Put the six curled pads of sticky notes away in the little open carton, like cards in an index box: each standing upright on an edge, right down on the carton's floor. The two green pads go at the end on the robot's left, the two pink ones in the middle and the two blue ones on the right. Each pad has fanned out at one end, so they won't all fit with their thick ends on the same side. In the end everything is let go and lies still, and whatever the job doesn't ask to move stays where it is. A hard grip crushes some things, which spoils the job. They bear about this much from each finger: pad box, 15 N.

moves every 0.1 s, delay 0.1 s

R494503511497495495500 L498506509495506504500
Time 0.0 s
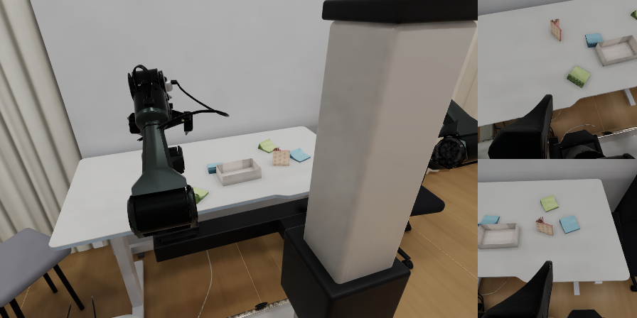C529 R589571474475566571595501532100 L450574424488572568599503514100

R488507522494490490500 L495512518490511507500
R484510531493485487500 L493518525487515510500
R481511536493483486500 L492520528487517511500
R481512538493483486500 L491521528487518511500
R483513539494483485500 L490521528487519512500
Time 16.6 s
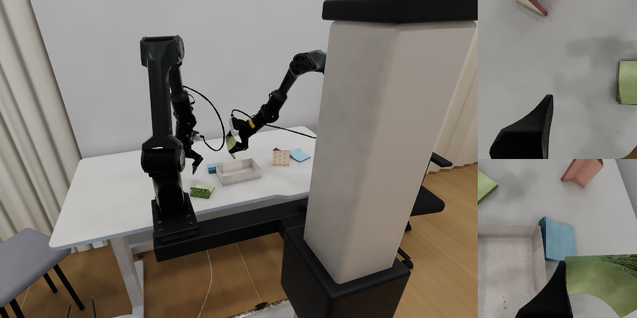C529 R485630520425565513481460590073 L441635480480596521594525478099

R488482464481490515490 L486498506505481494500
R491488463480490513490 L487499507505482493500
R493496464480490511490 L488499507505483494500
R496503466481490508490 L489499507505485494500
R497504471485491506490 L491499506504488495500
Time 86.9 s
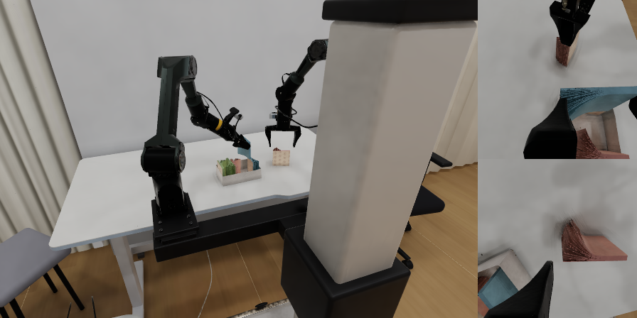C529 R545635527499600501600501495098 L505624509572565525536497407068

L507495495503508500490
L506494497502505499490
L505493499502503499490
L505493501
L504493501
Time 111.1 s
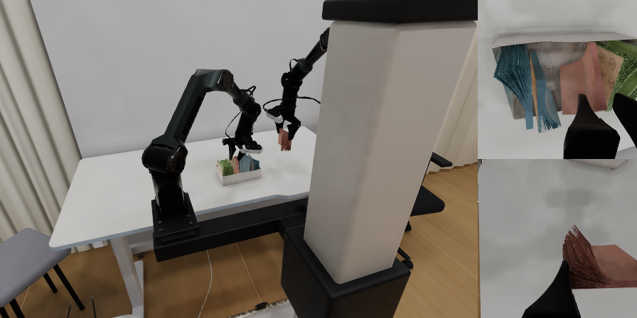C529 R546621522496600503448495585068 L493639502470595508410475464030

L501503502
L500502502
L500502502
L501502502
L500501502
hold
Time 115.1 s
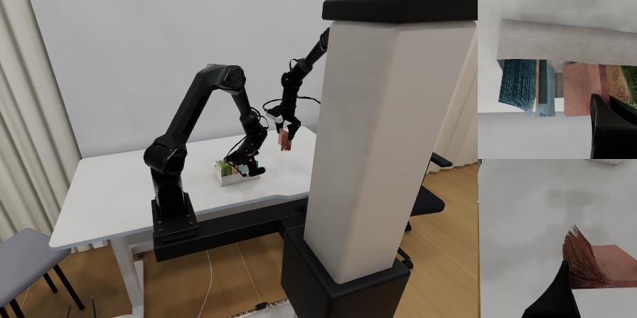C529 R546621522496600503448495585068 L494642497464574557414498449002

L501503497509499502498
L501501498506500502498
L501499499504500501498
L501498500
L501498500
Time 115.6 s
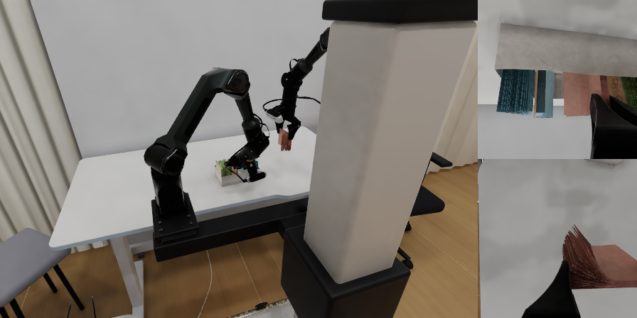C529 R546621522496600503448495585068 L494643496463570562414501448002

L501498500
L500498500
L500498500
hold
hold
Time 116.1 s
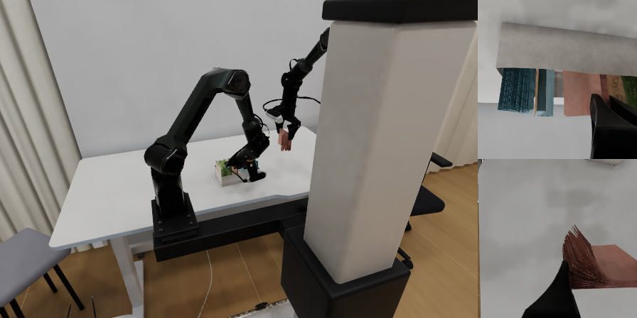C529 R546621522496600503448495585068 L494643496463569562414501449002

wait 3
L498501499500499500498
L495501498500497500498
L496502499
L497502499
L498502499
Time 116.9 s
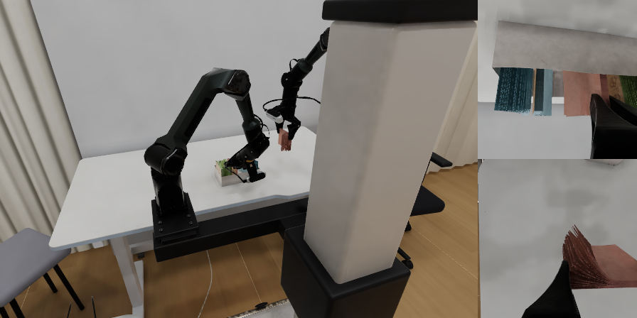C529 R546621522496600503448495585068 L493643496462568562415500448002

L498501500
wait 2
L499501500500499499514
L499500500500499499511
L499500500500500499507
hold
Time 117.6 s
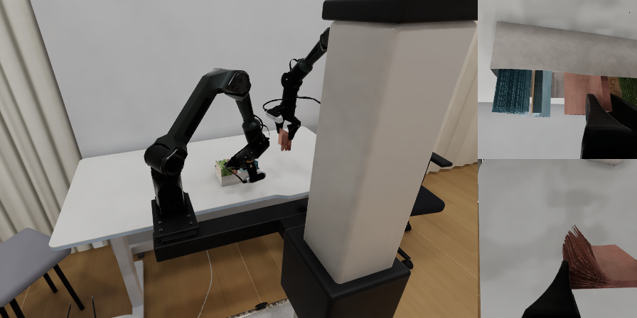C529 R546621522496600503448495585068 L493643495462568562415501447013

L501492498
L504484495
L506472493
L508462492
L493464499502497500500
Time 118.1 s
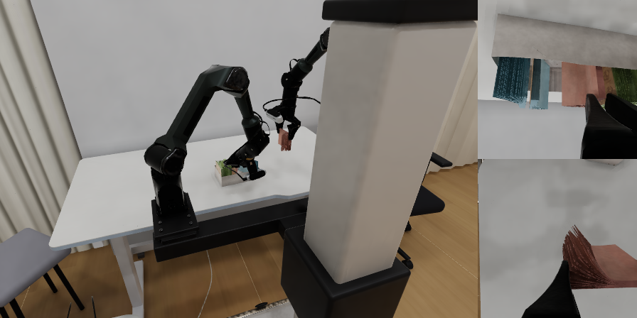C529 R546621522496600503448495585068 L493637494462569562416501446013

L478470506503492499500
L466476511504488498500
L472483510504491499500
R497500499 L471484510504490499500
R495501497499500499490 L469484511505490498500
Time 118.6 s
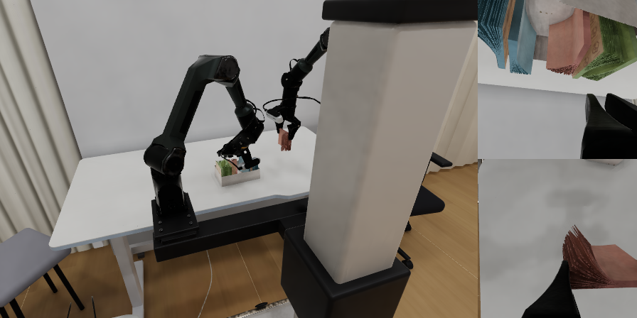C529 R546621522496600503448495585068 L484629496455567559423504437013

R494501496 L463482514505489498500
R494500497 L472485511505491498500
R488499497 L471484512505492499500
R483498496499500500490 L470483513505492499500
R479498495 L463481515506491498500
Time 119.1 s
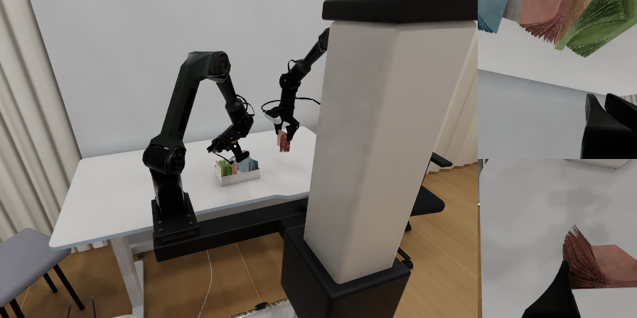C529 R543622520496600503448495585068 L471625500448565555433509426013

R485498496 L472484512505493499500
R480499493 L471485511505493499500
R474499490 L470484512505493499500
R467499488498500500490 L463482514506491498500
R475498491 L473485512505494499500
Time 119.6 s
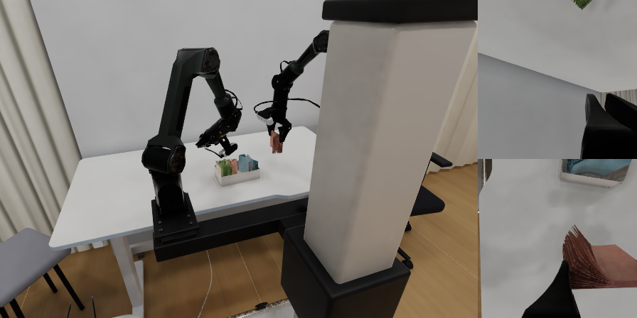C529 R534622517495600502448496585068 L456620504441563551444514418013

R475498491 L473485512506494499500
R471498489498500499490 L471483514507494498500
R464498487 L464481516508492498500
R472498489 L473483514506494498500
R474498489498500500490 L475483515506494497500
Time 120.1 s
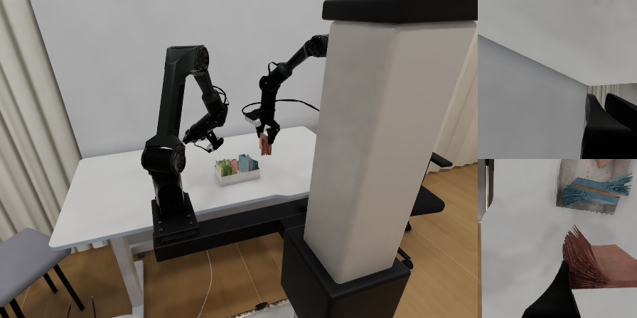C529 R522622513496600500448498585068 L441616506435561546455518413013

R473498490 L473482516507494497500
R468498488498501500490 L467481517508493497500
R475498490 L475484514506496498500
R477498490 L475483515507496498500
R478498490498500499490 L474482516508496497500
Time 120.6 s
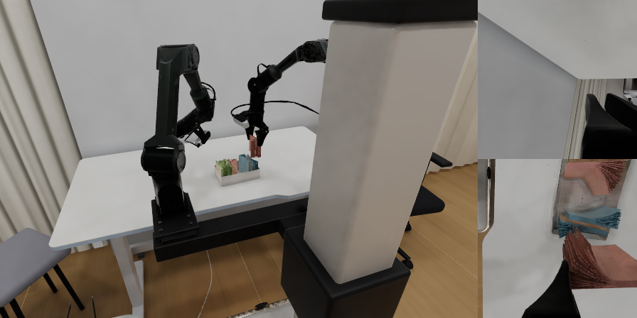C529 R513623510496600499448499586068 L429613509431559542465524409013

R476497490 L472481517508495497500
R479497490 L474482515507496498500
R480497491 L486486513506499499500
R481497492498500500490 L497489511504501499500
R483497492 L503491510503503499500
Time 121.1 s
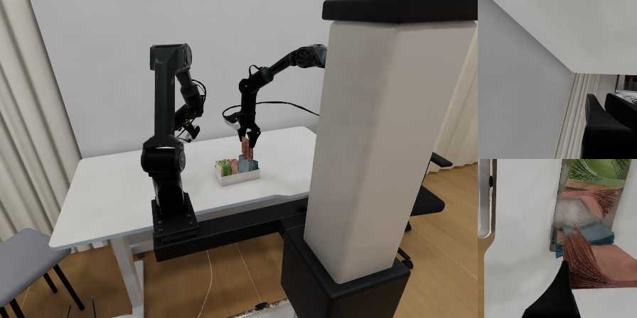C529 R504623507496600497448500586068 L419610511428558540472529408013

R487497493 L504492510503503499500
R489497494 L504492509503502499500
R489497494 L503492508503502499500
R490497495 L503493507502502499500
R493499496 L502495505
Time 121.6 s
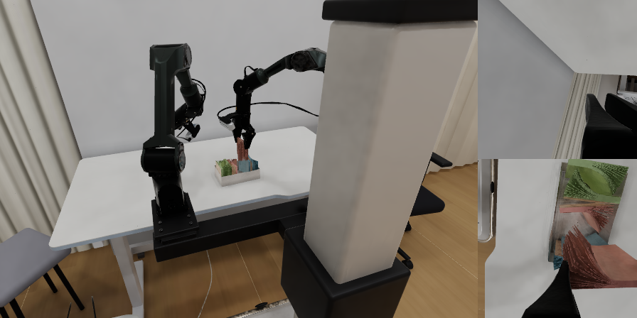C529 R500624506496600496448501586068 L420608513430558541472531409013

R495502497 L501497503
R497504498
R497502498
R496499499
R496497499
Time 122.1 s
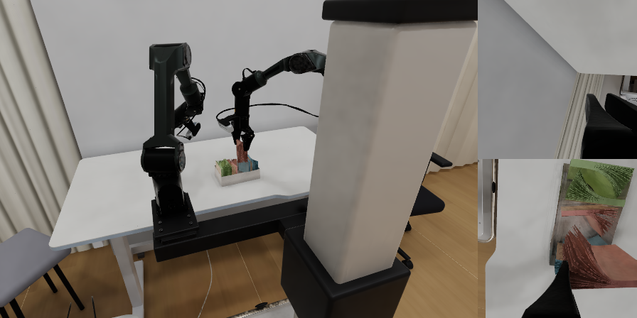C529 R500626505497600495448503586068 L420608513430557542471531410013

R496497499
R496497499
R496496498
R496497499
R497497499
R498498500
hold
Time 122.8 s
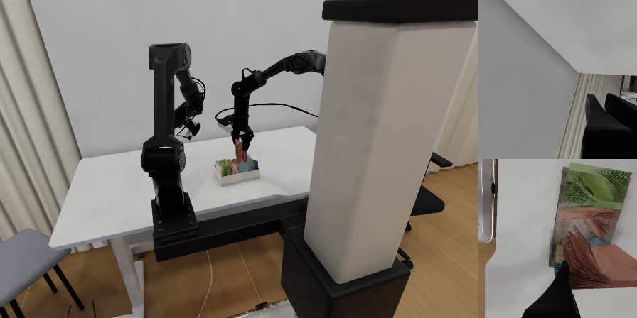C529 R499625505497600496448502586068 L420608514430557542471531410013

hold
R500500500
R501502499501500498490
R501504499
R500506500
R501510501
R503513502
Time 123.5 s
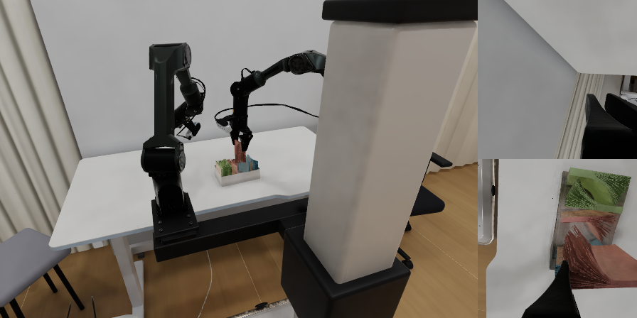C529 R498626504497600496449502586068 L420608513430557542471531410013

R503517502
R502519502
R502523502
R503525502
R503526502501499499490
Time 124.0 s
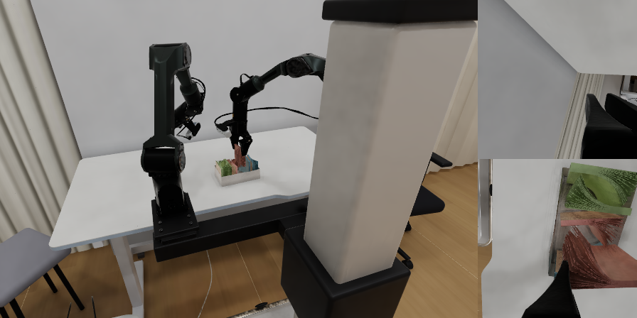C529 R498632504497600496449502586068 L420608513430557542471531410013

R503526502
R503520502
R504518502
R504516501
R504516501
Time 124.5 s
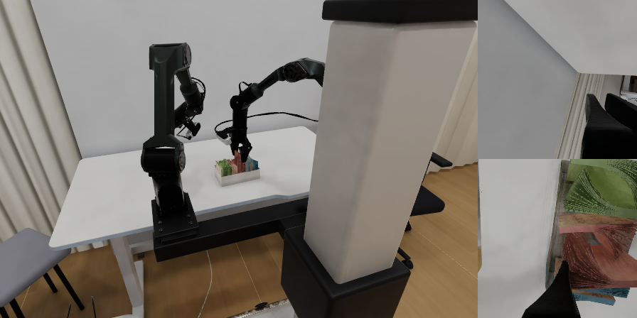C529 R498639505497600496450502586068 L420608513430557542471531410013

R504514501
R504513501
R505513501
R504513502
R504513502
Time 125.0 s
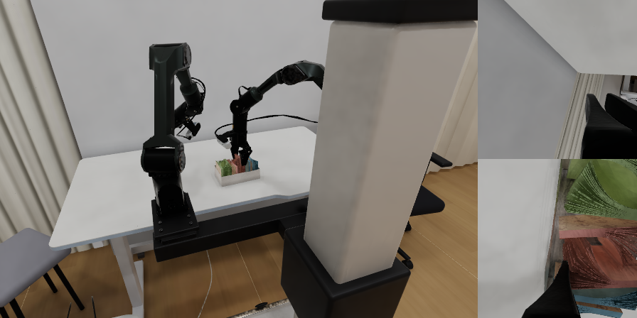C529 R498642505497600496450502586068 L420608513430557542471531410013

R504511502
R504507502
R504505502
R503504502
R504504502
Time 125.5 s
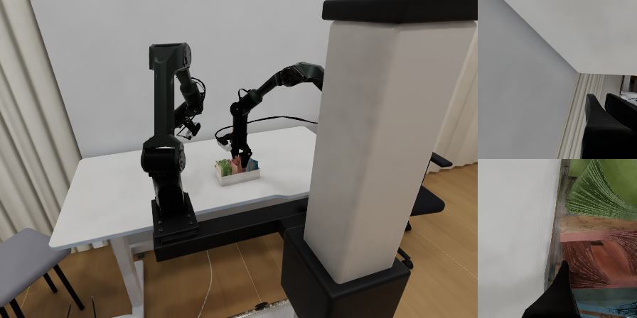C529 R498644505497600496450502586068 L420608513430557542471531410013

R504504502
R503503502
R504503501
R503502501
R502501500
hold
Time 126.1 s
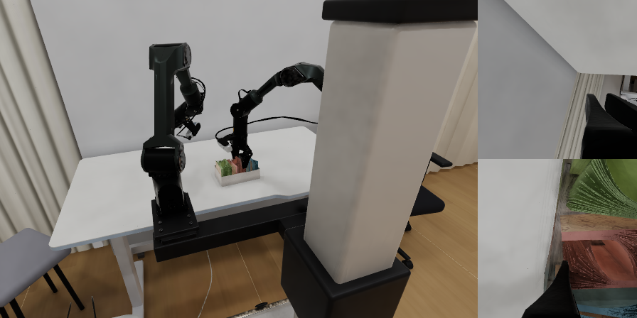C529 R498645505498600496449502586068 L420608513430557542471531410013

hold
R500500500500500500532 L500500500500500500540
R500500500500500500532 L500500500500500500540
R500485500500500501526 L500500500500500500540
R500470500500500500507 L500500500500500500540
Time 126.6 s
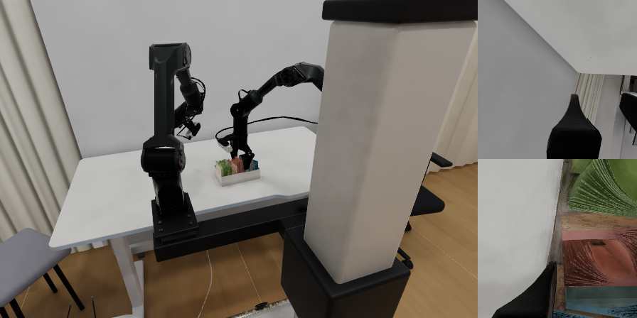C529 R499645504498600496448502586098 L420608513430557542471531410059

R499459501 L500500500500500500540
R499453501 L500500500500500500524
R499456501 L500500500500500500508
R499462501
R499468501
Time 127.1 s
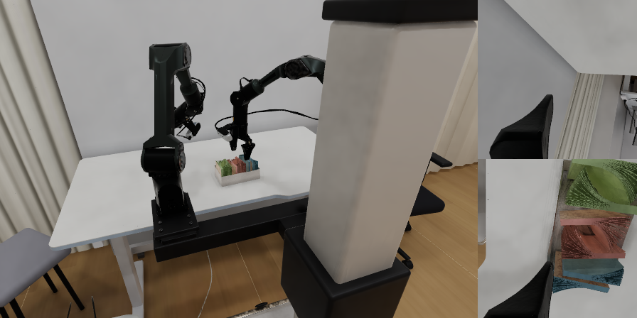C529 R498631505498600497448502585098 L420608513430557542471531410099

R500473500
R500476500
R499479501
R499481501
R499482501
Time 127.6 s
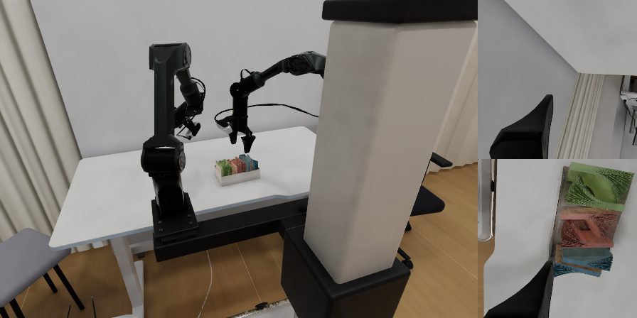C529 R499625505498600496447502585098 L420608513430557542471531410099

R499482501
R499481501
R499483501
R499487501
R499489501
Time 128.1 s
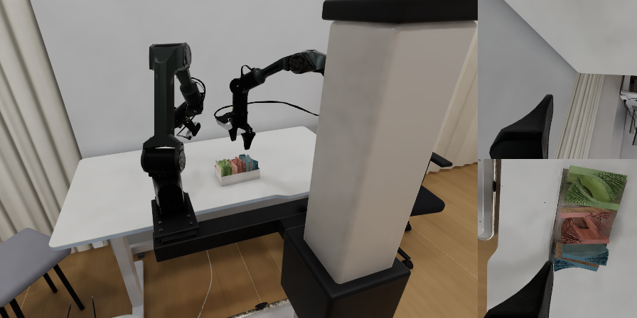C529 R499622505498600496447502585098 L420608513430557542471531410099

R499491501
R499491501
R499491501
R499492501
R499495501
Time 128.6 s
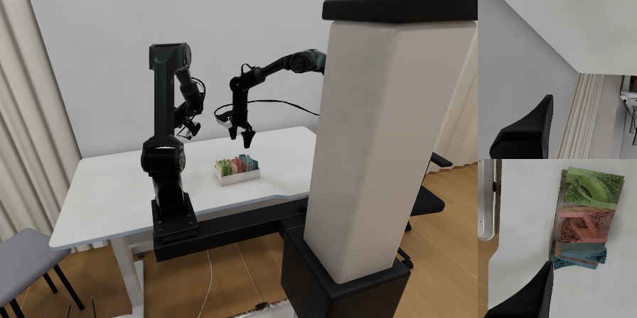C529 R498620505498600497448502585098 L420608513430557542471531410099

R500498500
hold
hold
hold
hold
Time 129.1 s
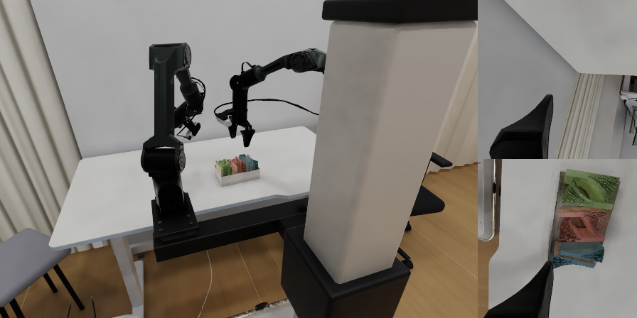C529 R498619505498600497448502585098 L420608513430557542471531410099

hold
hold
hold
hold
hold
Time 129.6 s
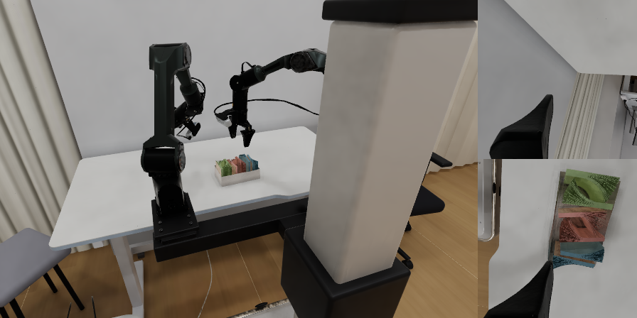C529 R498619505498600497448502585098 L420608513430557542471531410099

hold
hold
hold
hold
hold
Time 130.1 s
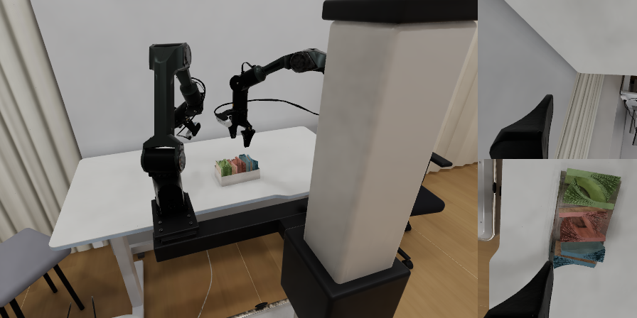C529 R498620505498600497448502585098 L420608513430557542471531410099

done
